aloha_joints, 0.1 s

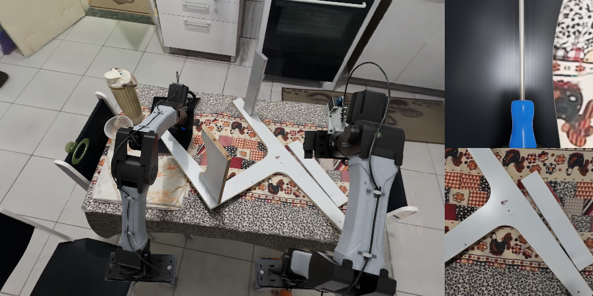R joints -12 78 99 -83 -6 -11, 282 -271 309, 48 1 -88, 2 -100 0, 92. L joints -9 129 99 -31 -3 -9, 542 156 46, 49 -3 -87, 1 -100 4, 17. Camera -86 -3 891, 52 0 -86, 4 -100 2
[-0.154, 2.250, 1.731, -0.539, -0.051, -0.160, 0.18, -0.204, 1.355, 1.726, -1.447, -0.105, -0.193, 1.00]

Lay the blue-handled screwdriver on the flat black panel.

[-0.159, 2.291, 1.727, -0.506, -0.093, -0.171, 0.12, -0.204, 1.355, 1.726, -1.447, -0.105, -0.193, 1.00]
